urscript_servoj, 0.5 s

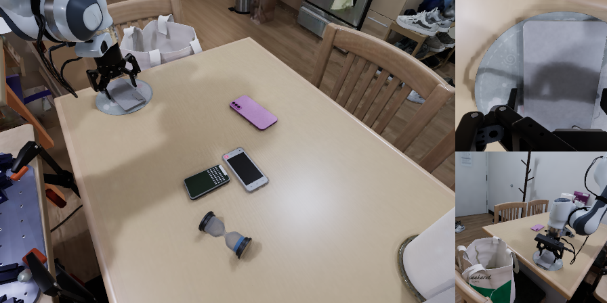R joints 21 29 15 -130 -21 158 132, 406 325 10, 0 0 -100, 98 22 0, 88. Camera 372 -423 533, 31 55 -78, 87 -49 -1
servoj([0.3672, 0.5136, 0.2654, -2.2764, -0.3634, 2.7546, 2.2953])
rq_move(1)

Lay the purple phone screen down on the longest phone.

servoj([0.2837, 0.4370, 0.3137, -2.2829, -0.3108, 2.6854, 2.2077])
rq_move(0)
